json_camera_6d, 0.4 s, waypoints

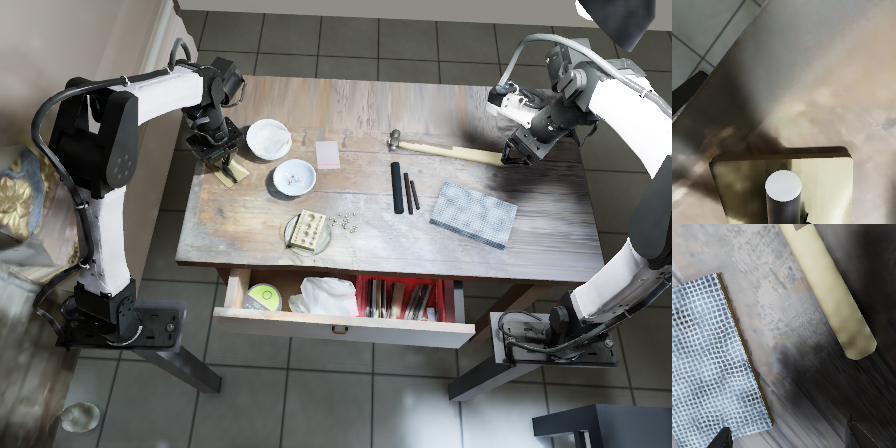R 344 -142 917, -24 27 93, 66 -67 36, 50. L -248 -133 1036, -2 47 88, 77 -55 31, 13. Camera 886, 1 -45 -89
{"right": {"position": [0.344, -0.142, 0.917], "rotation": [-0.717, -0.697, 0.018, 0.655, -0.665, 0.358], "gripper": 0.050}, "left": {"position": [-0.248, -0.133, 1.036], "rotation": [-0.635, -0.688, 0.351, 0.772, -0.552, 0.314], "gripper": 0.013}}

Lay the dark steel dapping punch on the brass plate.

{"right": {"position": [0.344, -0.142, 0.918], "rotation": [-0.720, -0.694, 0.019, 0.650, -0.665, 0.368], "gripper": 0.050}, "left": {"position": [-0.248, -0.134, 1.036], "rotation": [-0.634, -0.692, 0.346, 0.773, -0.550, 0.317], "gripper": 0.028}}
